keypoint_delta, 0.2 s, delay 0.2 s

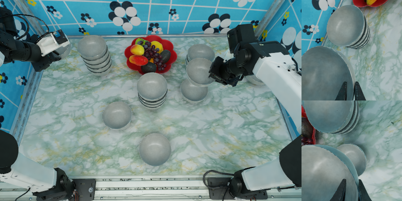R 233 558 376, -16 93 34, 87 30 -40, 18. L -342 490 424, 25 81 54, 46 39 -80, 12. Camera 711, -1 89 45, 100 1 0

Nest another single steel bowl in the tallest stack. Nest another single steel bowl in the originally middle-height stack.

R509477597552506505513495509 L583487563499503491509516474
